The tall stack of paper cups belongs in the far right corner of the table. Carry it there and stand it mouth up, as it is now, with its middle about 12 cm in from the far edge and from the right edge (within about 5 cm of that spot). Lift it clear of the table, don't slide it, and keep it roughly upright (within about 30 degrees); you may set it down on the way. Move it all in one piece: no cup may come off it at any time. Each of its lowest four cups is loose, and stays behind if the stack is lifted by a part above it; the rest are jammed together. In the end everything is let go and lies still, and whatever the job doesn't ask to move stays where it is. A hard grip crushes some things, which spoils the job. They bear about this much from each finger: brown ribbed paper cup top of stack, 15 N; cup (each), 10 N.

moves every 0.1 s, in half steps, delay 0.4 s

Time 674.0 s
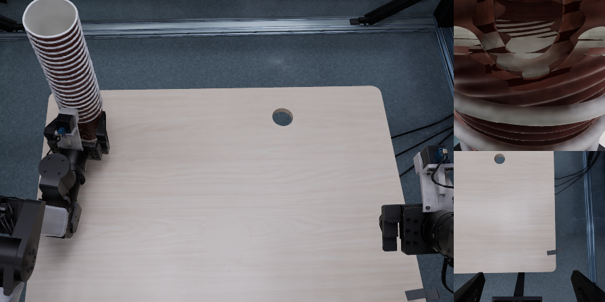C563 R589698319499587548600498505095 L441755400511499599599500489078

hold
hold
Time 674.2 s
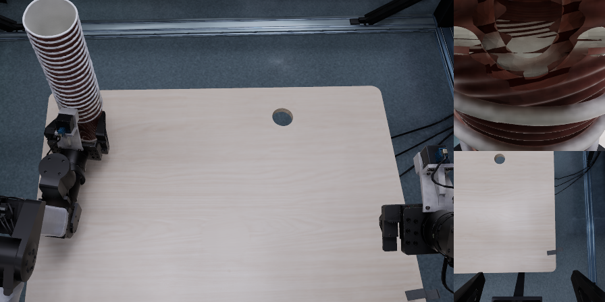C563 R589698319499587548600498505095 L441755400511499599599500489077

hold
hold
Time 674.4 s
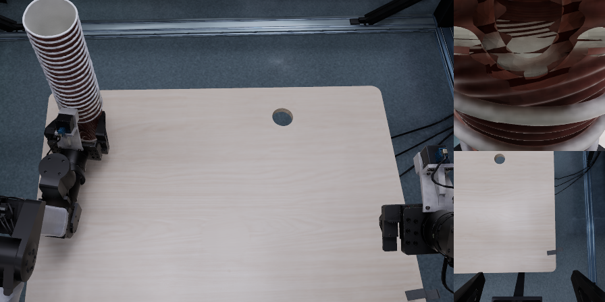C563 R589698319499587548600498505095 L441755400511499599599500489077

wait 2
L502492500
L502486500
L500472500504500498500
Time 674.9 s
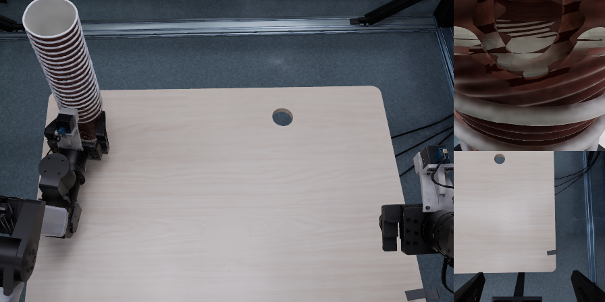C563 R589698319499587548600498505095 L441755400512499599599500488077

L500456500508500498500
L500442500512500499500
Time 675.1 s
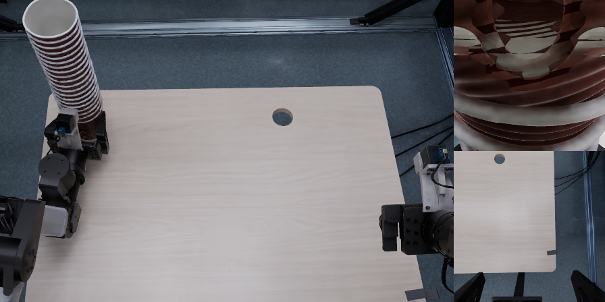C563 R589698319499587548600498505095 L441755400512499599599500488077

L500428500516500499500
L500422500518500497500
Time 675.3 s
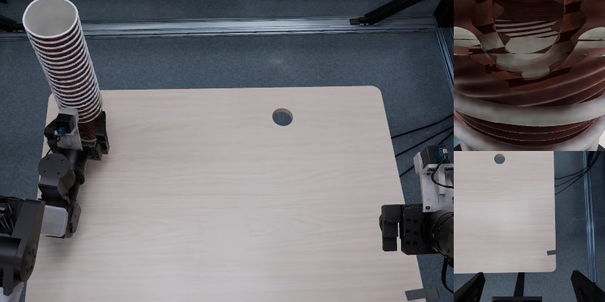C563 R589698319499587548600498505095 L441755400512499599599500488078

L500416500520498497500
L500416500520498497500
L498416500518498497500
L500416500518498497500
L500416500518498497500
L498416500520498497500
L498416500520498497500
L498418498520498497500
L498422498520498497500
L498432498518498497500
L498456498514498499500
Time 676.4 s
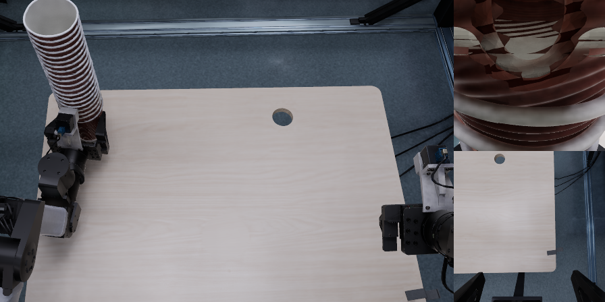C563 R589698319499587548600498505095 L442755400512500599599500488078

L496482498508498498500
L496502498
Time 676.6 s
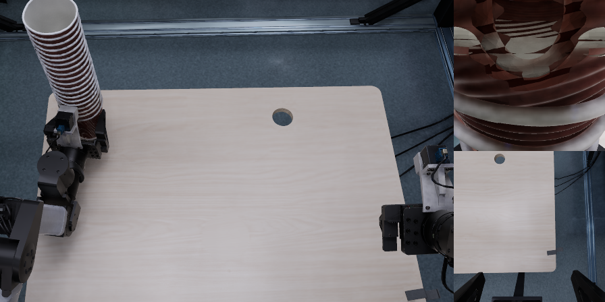C563 R589698319499587548600498505095 L442751400513497599599500487078

L496510500
L498512500
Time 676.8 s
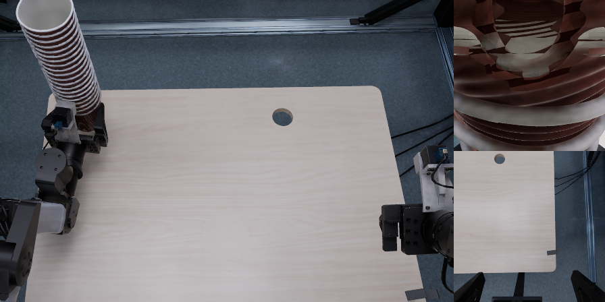C563 R589698319499587548600498505095 L442745400513492599599500487078

L498514500
L498514500
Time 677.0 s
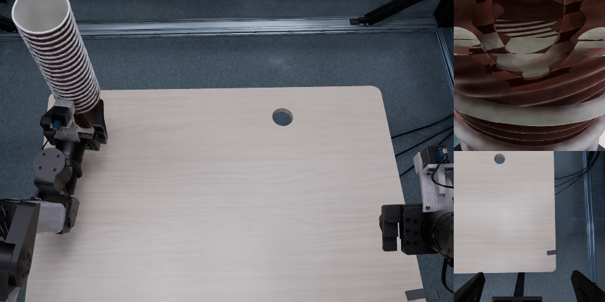C563 R589698319499587548600498505095 L442744400513490599599500487078

L498514500
L498512500
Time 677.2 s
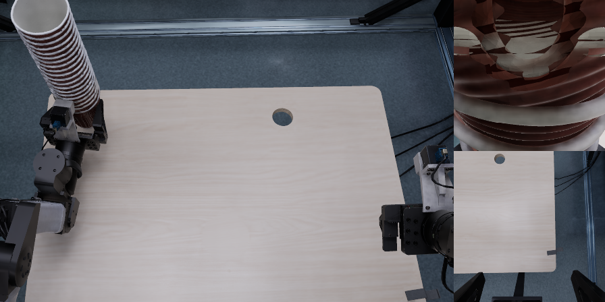C563 R589698319499587548600498505095 L442743400513489599599500487078

L498512500
L498512500
L498510500
L498510500
L502510500
L504508500
L518506499498504500500
L532506495498506502500
L562508491498512502500
L587508486498516502500
L613508477498522502500
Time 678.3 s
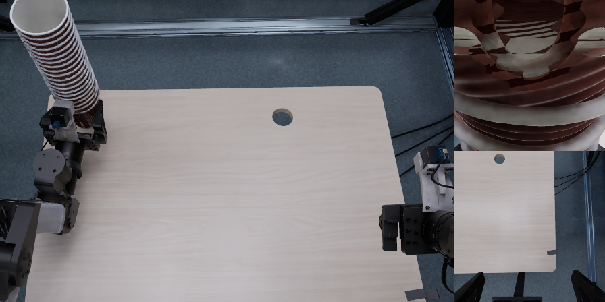C563 R589698319499587548600498505095 L442744400512490599599500488078

L629508472498526502500
L640510464500528502500
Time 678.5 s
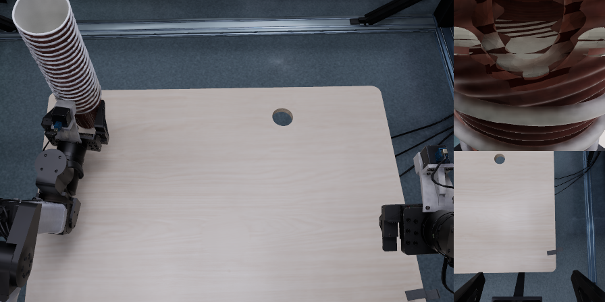C563 R589698319499587548600498505095 L445744399514490599599499486078

L642508461500528502500
L638510456500528502500
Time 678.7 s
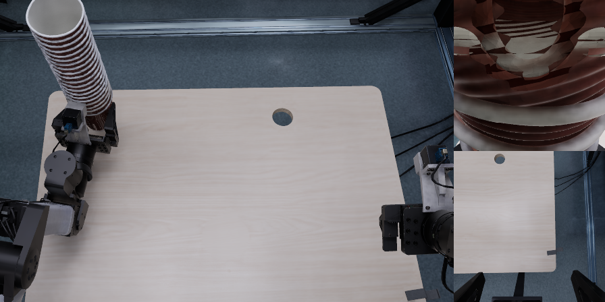C563 R589698319499587548600498505095 L453744398519490598598499481078

L632510454500526502500
L614514457500524502500
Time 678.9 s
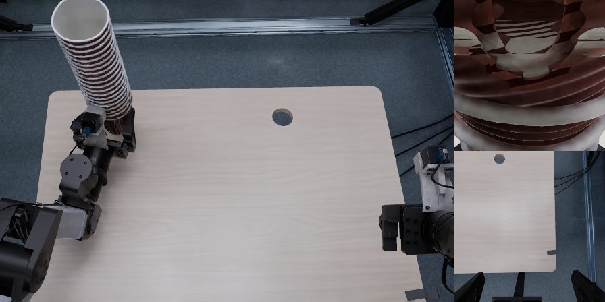C563 R589698319499587548600498505095 L465744395526490596596499474078

L600514463500520502500
L573520473498516502500
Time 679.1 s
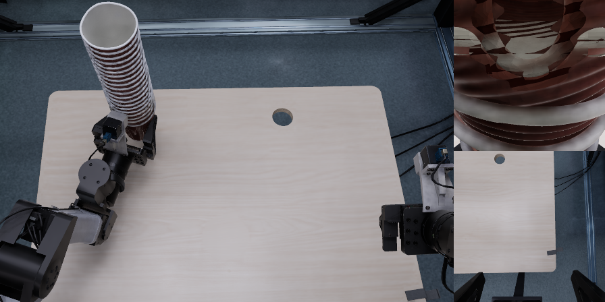C563 R589698319499587548600498505095 L477744391534490594594499466078

L555522483496512504500
L532526493494506504500
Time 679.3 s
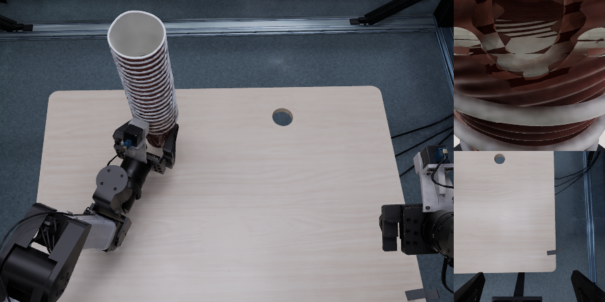C563 R589698319499587548600498505095 L488745387541491591591499459078

L516532501492504506500
L510540504490502506500
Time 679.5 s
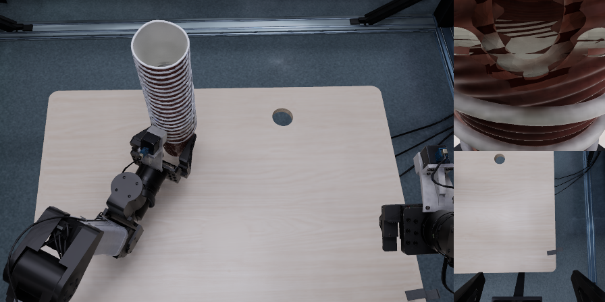C563 R589698319499587548600498505095 L495747383546492588589499454078

L508548506490502508500
L506550506490502508500
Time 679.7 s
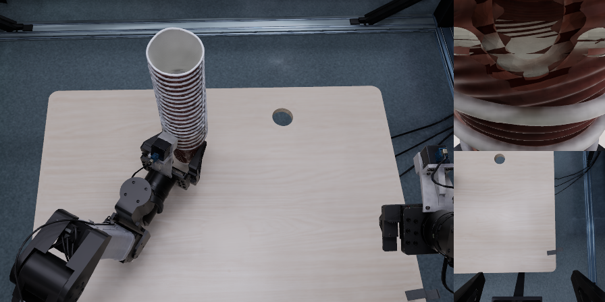C563 R589698319499587548600498505095 L498748381548493588588499452078

L506546508492502506500
L506534508496502504500
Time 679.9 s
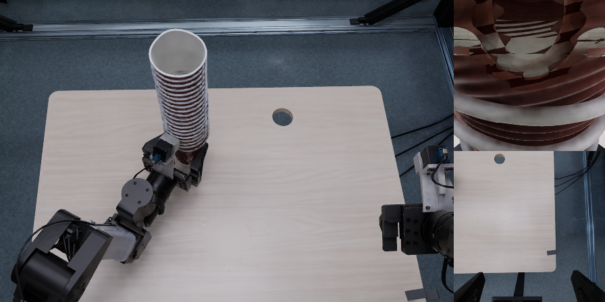C563 R589698319499587548600498505095 L498749381548494588588499452078

L508522508
L508516506
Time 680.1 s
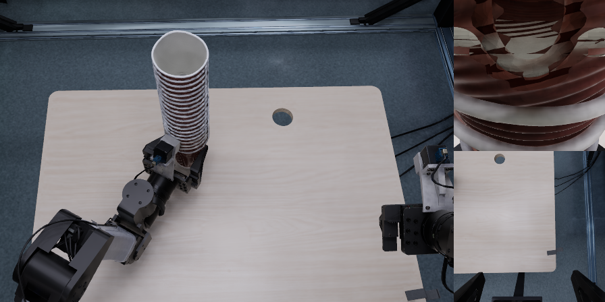C563 R589698319499587548600498505095 L498753381548497588588499452078

L508516504
L506516504
